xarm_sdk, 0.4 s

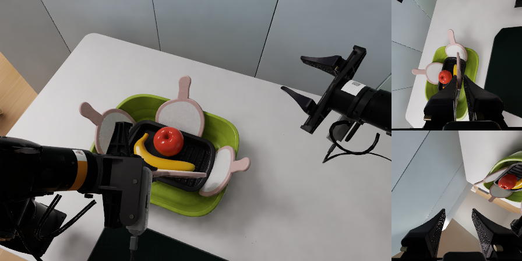R 405 -123 299, 44 85 -28, -80 23 -55, 58. L 145 77 237, 43 -39 -81, -90 -26 -36, 12. Camera 24 -58 700, 44 17 -88, 35 -94 0
right.set_servo_cartesian([404.8, -123.2, 299.0, -117.3, 52.0, -49.5])
right.set_gripper_position(490)
left.set_servo_cartesian([144.5, 76.8, 237.3, -156.3, -27.9, -85.4])
left.set_gripper_position(99)

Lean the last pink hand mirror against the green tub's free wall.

right.set_servo_cartesian([404.8, -123.3, 299.2, -117.3, 51.9, -49.4])
right.set_gripper_position(498)
left.set_servo_cartesian([117.6, 96.9, 217.6, -156.4, -19.1, -91.3])
left.set_gripper_position(0)
